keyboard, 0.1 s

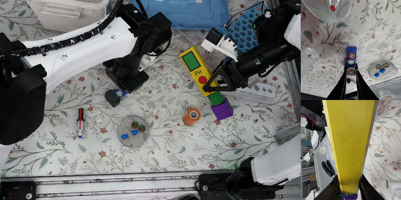R 214 568 259, -67 71 -21, 42 60 68, 35. L -5 634 273, -8 100 -5, 69 2 -72, 20. Camera 694, 11 93 35, 99 -11 0

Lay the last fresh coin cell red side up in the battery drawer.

R> x35 L> f3 s1 x20
